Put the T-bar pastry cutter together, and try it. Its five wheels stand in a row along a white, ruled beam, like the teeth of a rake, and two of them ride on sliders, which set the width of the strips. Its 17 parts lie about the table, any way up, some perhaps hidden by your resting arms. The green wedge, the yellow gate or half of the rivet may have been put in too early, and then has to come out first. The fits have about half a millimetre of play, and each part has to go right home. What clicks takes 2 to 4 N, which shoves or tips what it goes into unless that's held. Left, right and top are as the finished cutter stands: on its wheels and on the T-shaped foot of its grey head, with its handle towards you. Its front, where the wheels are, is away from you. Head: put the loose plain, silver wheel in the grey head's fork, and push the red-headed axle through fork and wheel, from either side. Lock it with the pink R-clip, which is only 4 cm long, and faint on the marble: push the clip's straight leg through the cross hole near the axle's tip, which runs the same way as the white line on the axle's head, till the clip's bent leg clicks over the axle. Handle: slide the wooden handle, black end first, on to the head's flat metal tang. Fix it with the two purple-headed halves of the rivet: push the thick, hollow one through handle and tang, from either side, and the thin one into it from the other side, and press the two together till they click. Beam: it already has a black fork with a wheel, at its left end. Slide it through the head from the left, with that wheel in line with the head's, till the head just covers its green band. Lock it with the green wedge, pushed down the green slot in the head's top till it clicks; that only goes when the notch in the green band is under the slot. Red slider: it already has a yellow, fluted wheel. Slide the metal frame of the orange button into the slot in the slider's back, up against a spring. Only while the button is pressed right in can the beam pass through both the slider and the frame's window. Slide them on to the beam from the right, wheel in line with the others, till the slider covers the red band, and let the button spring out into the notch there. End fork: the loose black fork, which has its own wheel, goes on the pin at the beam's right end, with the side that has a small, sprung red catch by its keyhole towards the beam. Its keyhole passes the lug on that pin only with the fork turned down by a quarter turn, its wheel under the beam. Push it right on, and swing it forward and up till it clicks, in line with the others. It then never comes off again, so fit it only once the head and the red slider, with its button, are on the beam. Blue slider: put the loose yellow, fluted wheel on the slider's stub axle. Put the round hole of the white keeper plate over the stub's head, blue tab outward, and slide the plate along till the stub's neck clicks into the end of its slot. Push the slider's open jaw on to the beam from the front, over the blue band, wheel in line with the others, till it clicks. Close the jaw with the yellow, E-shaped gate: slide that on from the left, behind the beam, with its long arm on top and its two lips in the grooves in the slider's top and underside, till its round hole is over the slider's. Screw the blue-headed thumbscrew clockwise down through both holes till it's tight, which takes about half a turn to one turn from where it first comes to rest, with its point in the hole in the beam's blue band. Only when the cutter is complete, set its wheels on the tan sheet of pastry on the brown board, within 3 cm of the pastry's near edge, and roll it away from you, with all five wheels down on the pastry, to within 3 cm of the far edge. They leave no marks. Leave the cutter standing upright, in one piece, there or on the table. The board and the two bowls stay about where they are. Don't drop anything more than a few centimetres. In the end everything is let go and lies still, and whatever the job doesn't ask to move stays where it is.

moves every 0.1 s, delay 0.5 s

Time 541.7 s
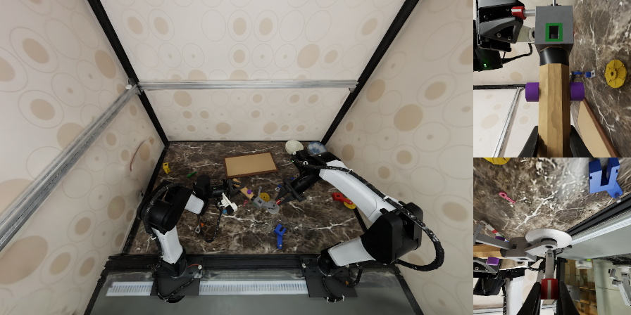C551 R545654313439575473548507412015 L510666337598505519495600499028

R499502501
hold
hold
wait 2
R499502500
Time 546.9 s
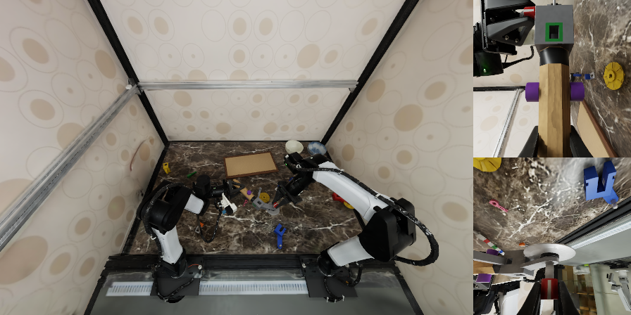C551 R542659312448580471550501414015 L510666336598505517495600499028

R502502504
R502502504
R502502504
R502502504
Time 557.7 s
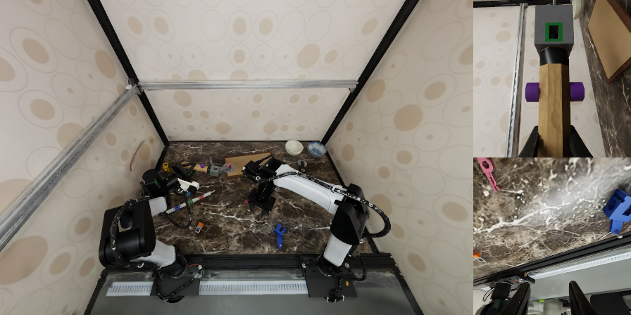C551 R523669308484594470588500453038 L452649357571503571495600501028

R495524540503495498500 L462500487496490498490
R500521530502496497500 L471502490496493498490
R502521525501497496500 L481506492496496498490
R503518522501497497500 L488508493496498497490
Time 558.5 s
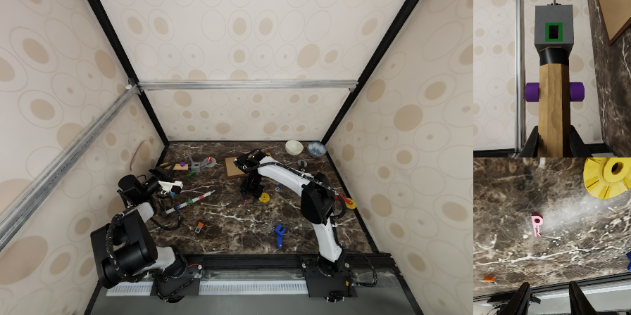C551 R516681327488595473592501460038 L430644353554503584496600499028

R504512514501499497500 L494508495496500497490
R506510510500499497500 L496509496496500497490
R508511505499500497500 L497509497497500498490
R508512504499500497500 L499508497497501498490
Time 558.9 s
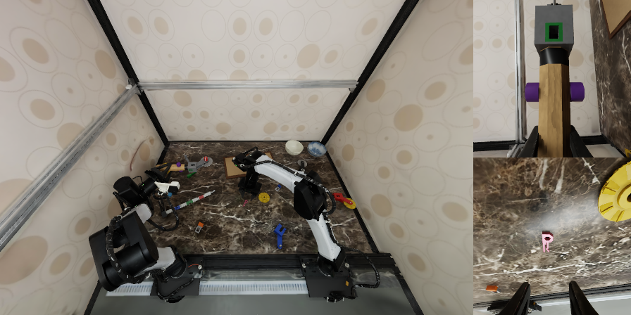C551 R515685332488596474592501462038 L426643352550503587495600500028

R507514503499500497500 L499508497497501498490
R507516502499500497500 L499508497497501498490
R507516502499500497500 L499508497497501498490
R507514502499500497500 L499508497497501498490
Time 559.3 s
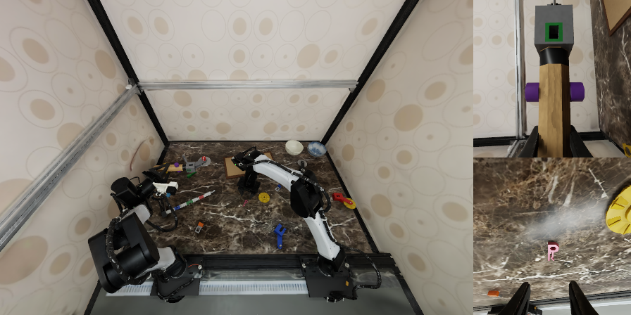C551 R514687334488596475593502463038 L425643351549503587496600499028

R506512503 L499507498498501498490
R507511503 L500506499
R507511503 L500506499
R507511503500500497500 L500506500
R507511503 L500506500
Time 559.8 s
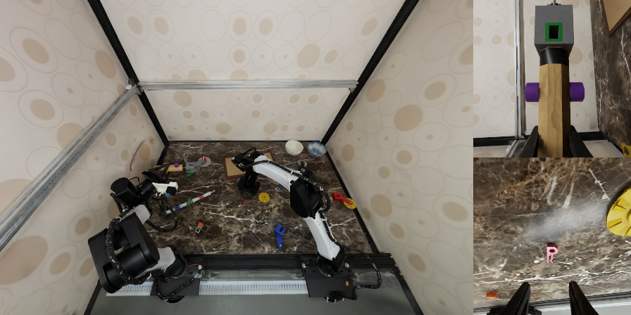C551 R514688334488596474593501463038 L424644351549503587496600498028

R507511502499500497500 L500506500
R507510503 L500506500
R506510503 L500506500
R506510503 L500506500
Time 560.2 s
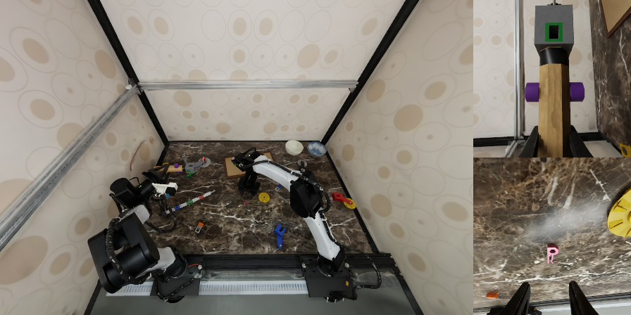C551 R514688334488596475593501463038 L424644350550503587497600498028

R506510503 L500505500
R506509503 L500504500
R506509503
R506509503
R506509503
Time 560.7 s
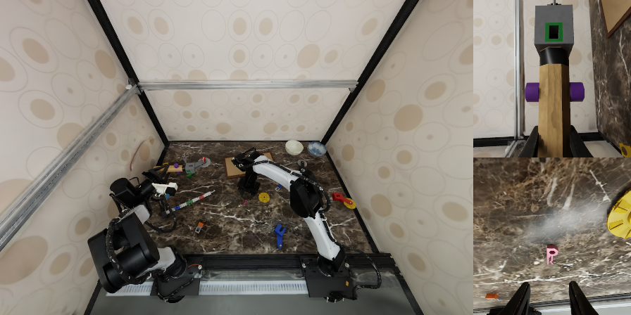C551 R514688334489596474593501463038 L424644350550504587497600498028

R506509503
R506508503
R505505503
R503502502
R502501501
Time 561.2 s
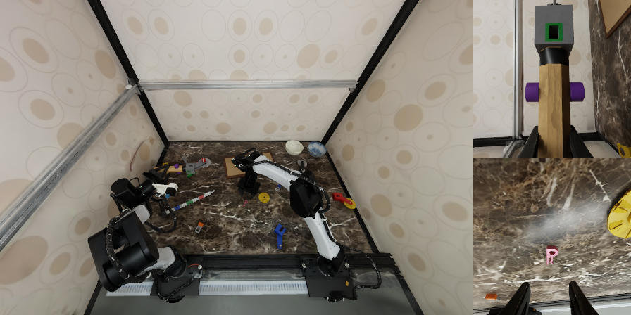C551 R514689334489596474593501463038 L424645350550504587497600497028

hold
hold
R499508496501502499500
R496514493501503499500
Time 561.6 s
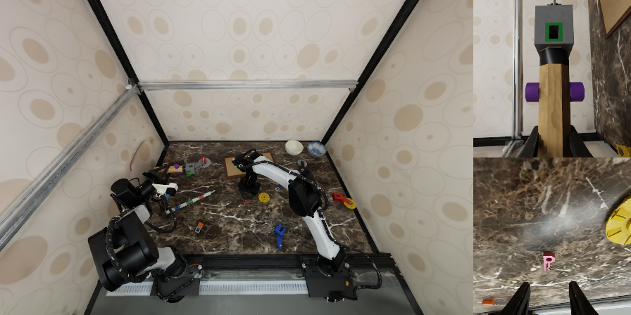C551 R516691335490596474593499463038 L424645350550504587498600497028

R495514492501504500500
R492510496502503501500
R490506497503502502500
R490505497503501502500
R491505496
R492504496
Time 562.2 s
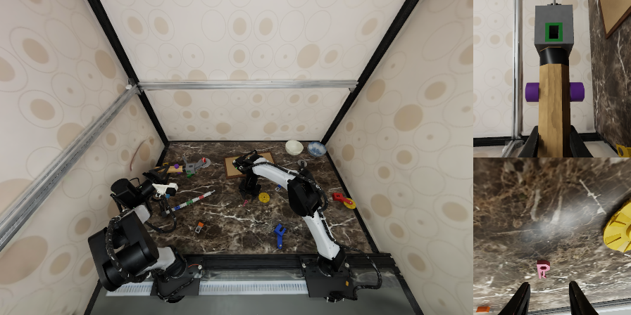C551 R517695333493596472592496461038 L424645350550504587498600497028

R493502497
R494503496
R493503496
R493503496
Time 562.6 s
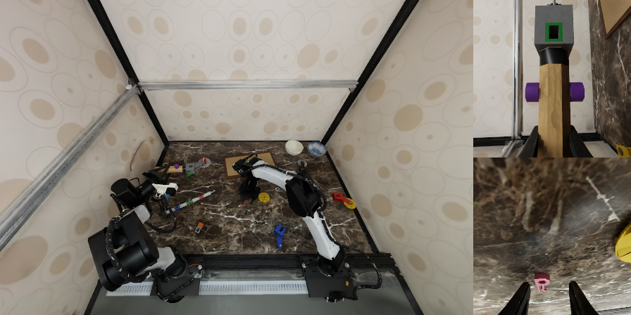C551 R516699333492596474592497460038 L424645350550504587498600497028

R494503496
R494503496
R494503496
R494503496
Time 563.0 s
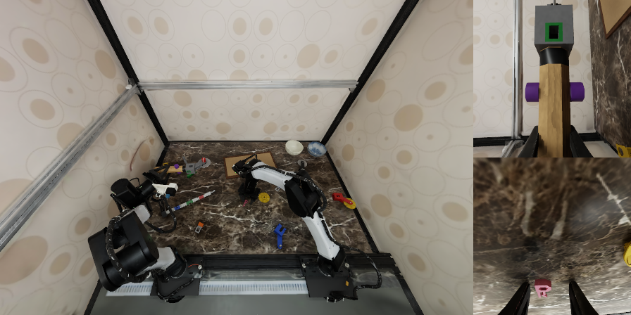C551 R516700333491596474592497460038 L424645350550504587498600497028

R493503496
R494503496
R494502496
R494503496
R494503496
R494503496
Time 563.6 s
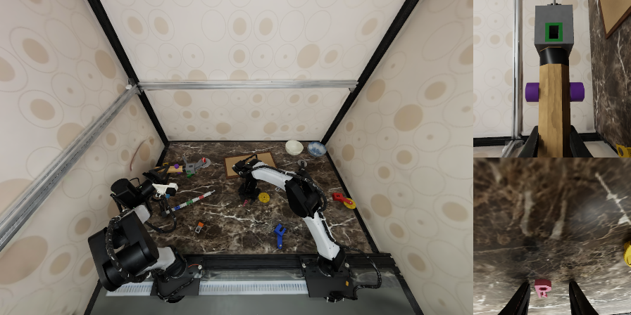C551 R516700333491596475591498459038 L424645350550504587498600497028

R494502497
R494503496
R493503496
R492503496
R492503496
R492503495
R494503496
R496503496
R496503496
R496503496
R496503496
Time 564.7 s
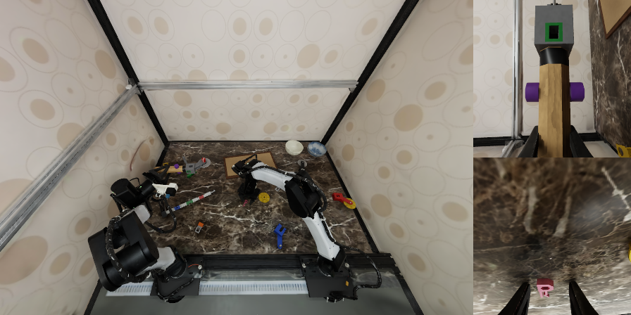C551 R515700332491596475591499459038 L424645350550504587498600497028

R496503496
R496503496
R496503496
R496503496
R496503496
R496503496
R496503496500499500494
R496503496500499500494
R497503496499499500488
R499503495499500500488
R500503495498500499488
R500503496499500499488
R500503496499500499490
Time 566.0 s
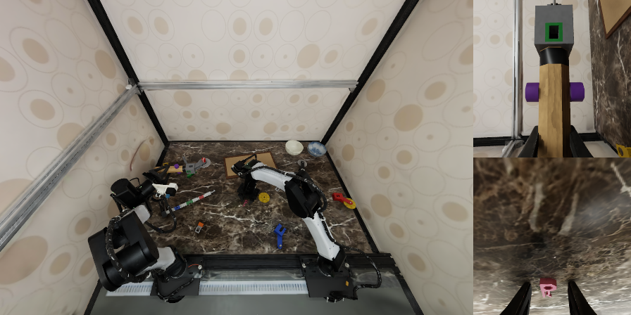C551 R514700333490597476591500459033 L424645350550504587498600497028

R500503496499500499492
R500503496499500499495
R500503497499500499495
R500503497499500499504
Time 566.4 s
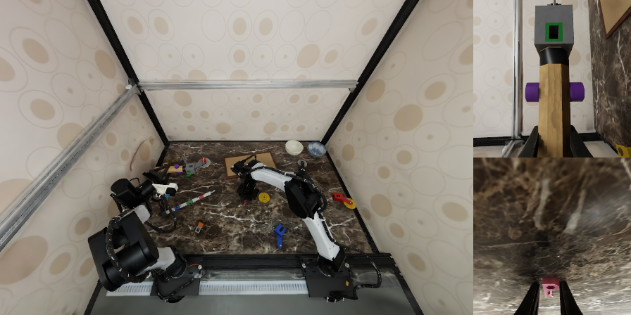C551 R514700332490596476591500459015 L424645350550504587498600497028

R500503497
R500503497
R500503496
R500503497
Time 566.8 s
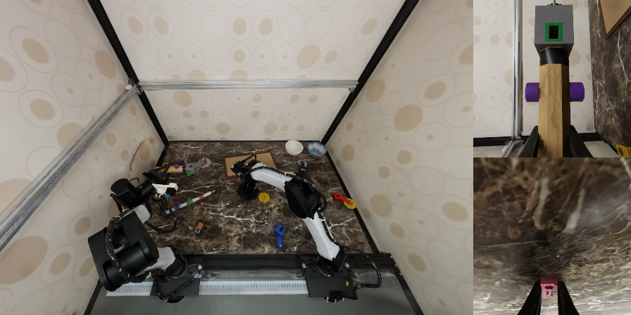C551 R514700332490596476591500459015 L424645350550504587498600497028

R500503497
R500503497
R500503497
R500502497
R500503497
R500502497
R500502497
R500503497
R501495497
R502489498
R502482498
R502476498
R501469499
R501466501
R501470501
R501475501
R501478501
R501480502
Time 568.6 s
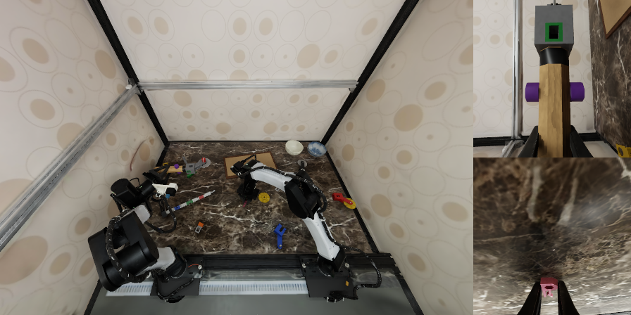C551 R514698331491596475591498459015 L424645350550504587498600497028

R500480502
R500480503
R499480503502500502500
R500480503502500502500
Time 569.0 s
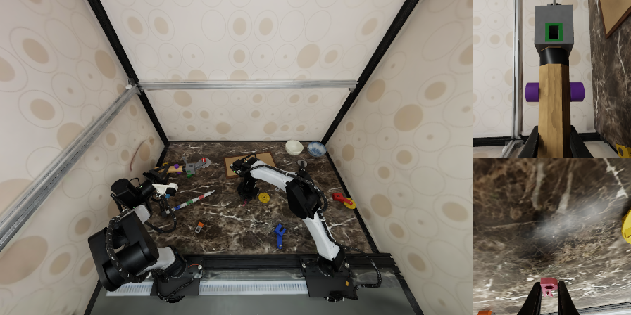C551 R514696331492596474591496459015 L424645350550504587498600497028

R499480503502500502500
R499480503502500502500
R499480503502500503500
R499481503502500503500
R499481503502500502500
R500476504506499502500 L503501500498499500490
R500472505510497501500 L505501499496499500490
R500464506517496500500 L510502499492498500490
R500456508524494500500 L514500498490497501490
R500451511528494501500 L518500499487497501490
R500451515530494501500 L520501499485497501490
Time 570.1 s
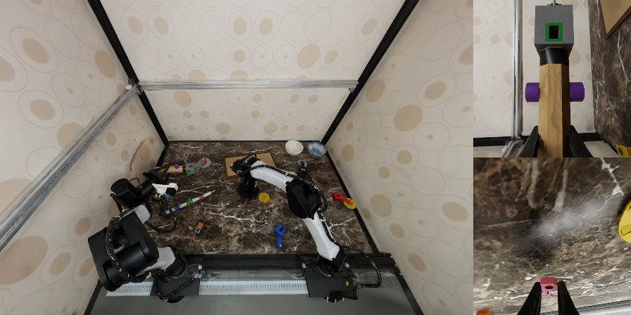C551 R515695331493596473591496460015 L424645350550504587498600496028

R501454518530495500500 L520503499482496501490
R502457519531495499500 L522506498480495501490
R503458518531495499500 L525507496477494501490
R503455518531495500500 L527508495475494501490
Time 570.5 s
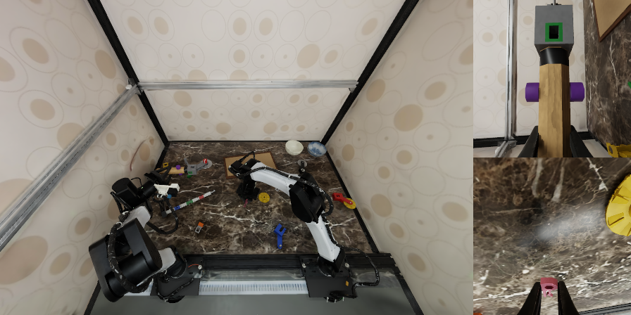C551 R515690329498599488594498466015 L428646349549511587499599488028

R502453520532495500500 L528507494473493501490
R501452521532494501500 L528507493472493501490
R501453520533494500500 L527507491472492500490
R501453519533494500500 L526506490472491500490
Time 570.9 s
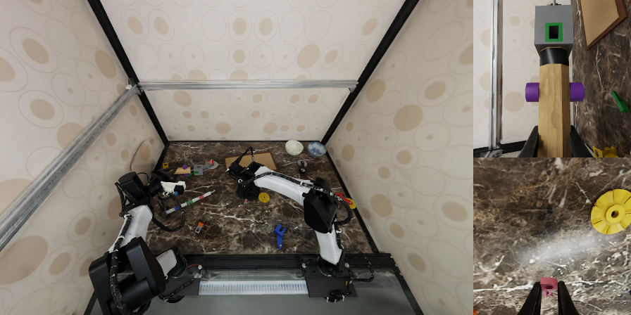C551 R515682330501599512596502474015 L436647349547527584499596471028

R500451520533494500500 L526506490473491500490
R500450521533494501500 L526506491473491500490
R501449521533494501500 L526506491473491500490
R501449520533494501500 L526505491473491501490
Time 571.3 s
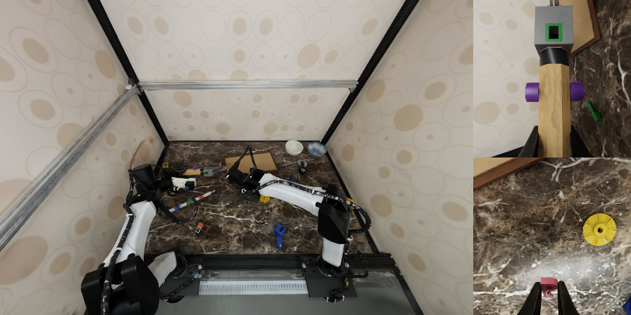C551 R517675332503593537598504482015 L447649348544548576498585447028

R499448519534494502500 L526503491474491501490
R498447518534494502500 L527502490474491500490
R498447518534495503500 L527502489474491500490
R498447518533495503500 L528502488474491500490
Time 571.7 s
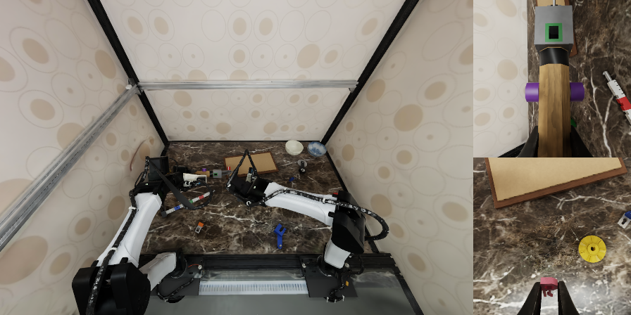C551 R517670334502581559600503492015 L457651346541568562500567426028

R498448517531496504500 L529501487474492500490
R497449516530496505500 L529501486474492500490
R496451515528497506500 L525500487477493500490
R497453513527497506500 L521499487480494500490
